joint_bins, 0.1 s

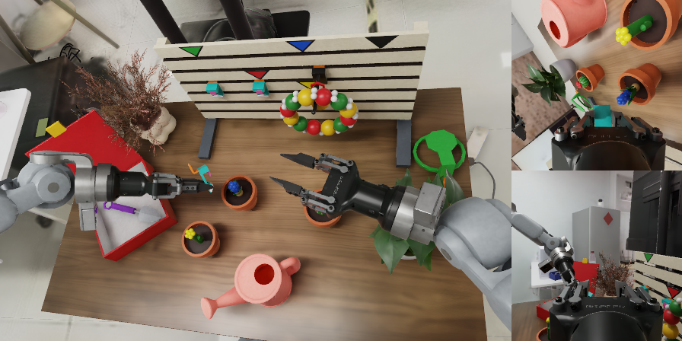R joints -57 25 -7 113 55 12 -34, 395 -53 295, 34 94 0, 94 -34 0, 40. L joints -18 -13 89 -106 75 -24 -27, 405 130 174, 18 -84 -52, 47 53 -70, 26. Camera 162 -186 857, 36 28 -89, 11 -96 -26

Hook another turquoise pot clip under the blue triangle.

128 128 128 128 128 128 128 104 128 123 127 132 139 134 117 0
